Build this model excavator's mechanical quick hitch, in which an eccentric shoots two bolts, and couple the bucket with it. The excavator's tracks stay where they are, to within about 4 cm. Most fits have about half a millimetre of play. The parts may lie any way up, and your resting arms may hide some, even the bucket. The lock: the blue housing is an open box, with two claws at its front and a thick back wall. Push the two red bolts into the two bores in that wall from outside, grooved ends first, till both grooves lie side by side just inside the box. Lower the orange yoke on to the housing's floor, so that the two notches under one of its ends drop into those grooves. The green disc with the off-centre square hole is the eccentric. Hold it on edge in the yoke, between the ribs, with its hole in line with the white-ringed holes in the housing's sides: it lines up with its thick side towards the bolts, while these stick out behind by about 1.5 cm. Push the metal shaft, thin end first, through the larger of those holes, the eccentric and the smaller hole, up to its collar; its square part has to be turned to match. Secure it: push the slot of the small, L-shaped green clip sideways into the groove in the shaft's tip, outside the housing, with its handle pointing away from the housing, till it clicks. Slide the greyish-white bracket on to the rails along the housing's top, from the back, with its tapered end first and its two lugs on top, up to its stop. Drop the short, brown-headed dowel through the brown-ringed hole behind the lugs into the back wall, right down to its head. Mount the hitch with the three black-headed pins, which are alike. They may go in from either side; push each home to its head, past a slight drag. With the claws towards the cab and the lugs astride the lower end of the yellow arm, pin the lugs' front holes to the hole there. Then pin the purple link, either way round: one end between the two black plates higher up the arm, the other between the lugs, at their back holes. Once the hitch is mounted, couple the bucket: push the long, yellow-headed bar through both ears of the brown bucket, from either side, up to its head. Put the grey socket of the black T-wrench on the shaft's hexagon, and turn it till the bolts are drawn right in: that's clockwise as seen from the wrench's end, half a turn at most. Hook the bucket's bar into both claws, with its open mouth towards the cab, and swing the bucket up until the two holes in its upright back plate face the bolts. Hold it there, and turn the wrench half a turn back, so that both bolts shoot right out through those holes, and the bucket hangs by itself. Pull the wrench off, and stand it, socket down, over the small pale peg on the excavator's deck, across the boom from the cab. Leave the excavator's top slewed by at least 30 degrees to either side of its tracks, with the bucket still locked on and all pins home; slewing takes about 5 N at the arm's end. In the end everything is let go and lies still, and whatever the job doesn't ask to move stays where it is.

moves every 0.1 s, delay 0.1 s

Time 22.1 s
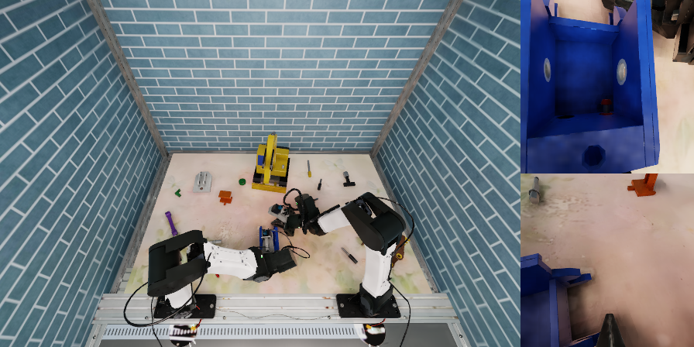C550 R514712361422559518524501597000 L516713326522584550596474501010

L500499500501499500509
L498500500
L497501501
L497501501
L491496495500498503500
L486491489499498505500
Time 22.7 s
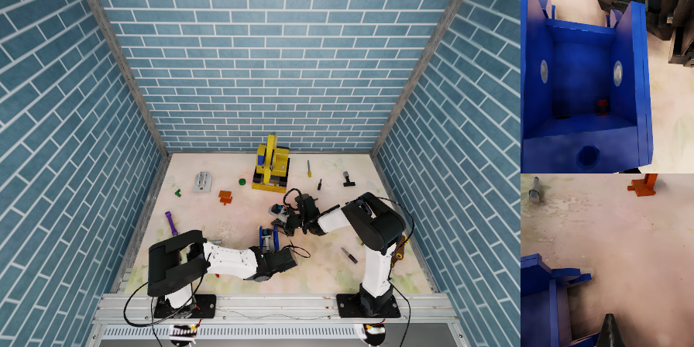C550 R514712361422559518524502597000 L516712326522584550596473501020

L480483483498496505500
L478475480498495503500
L468477481498490503500
L459484482497485505500
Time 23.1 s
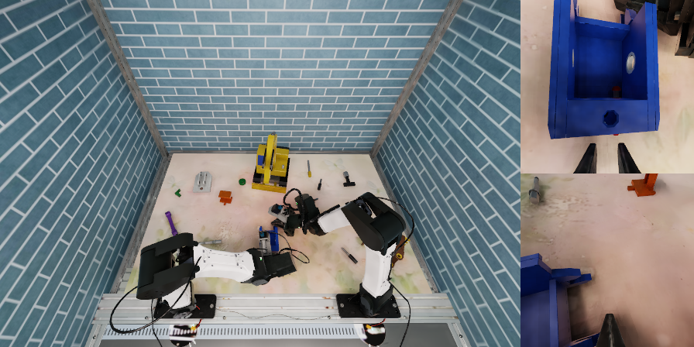C550 R514712361422559518524502597000 L512708321518585550597477505020

L462493486496486505500
L456499486495485507500
L452501486495484507500
L453502486496486507500
